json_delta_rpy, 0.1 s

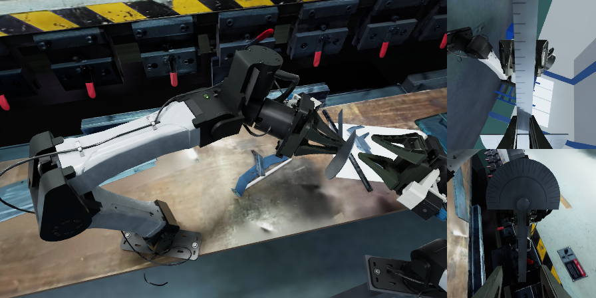R 128 -98 320, 23 96 16, 25 -21 94, 41. L 109 -29 341, -23 -96 -18, 25 -23 94, 14. Camera -187 123 717, 57 8 -82, 14 -99 0

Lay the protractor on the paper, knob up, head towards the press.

{"right": {"position": {"x": 0.4, "y": -0.3, "z": -0.1}}, "left": {"position": {"x": -0.8, "y": 0.4, "z": 0.4}, "rotation": {"roll": -0.2, "pitch": -0.1, "yaw": -0.4}, "grip": 0.00}}
